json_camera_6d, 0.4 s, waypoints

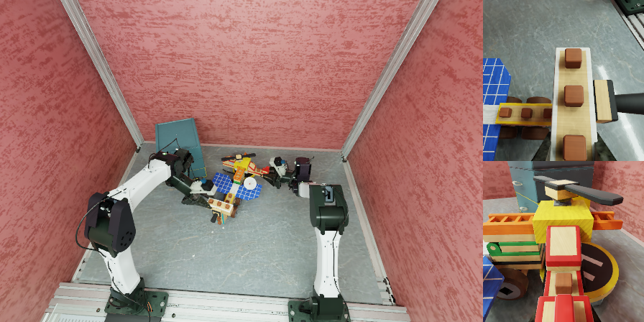R 103 58 1012, -92 -15 35, 35 -72 60, 31. L -116 155 805, 72 61 32, -34 72 -61, 31. Camera 896, 1 -64 -77
{"right": {"position": [0.103, 0.058, 1.012], "rotation": [-0.160, -0.677, -0.718, 0.346, -0.720, 0.602], "gripper": 0.031}, "left": {"position": [-0.116, 0.155, 0.805], "rotation": [0.605, -0.330, -0.724, -0.337, 0.719, -0.608], "gripper": 0.031}}

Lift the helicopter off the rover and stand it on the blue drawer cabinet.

{"right": {"position": [0.119, 0.051, 1.029], "rotation": [-0.188, -0.704, -0.685, 0.441, -0.684, 0.582], "gripper": 0.000}, "left": {"position": [-0.130, 0.189, 0.782], "rotation": [0.633, -0.380, -0.675, -0.333, 0.653, -0.680], "gripper": 0.000}}
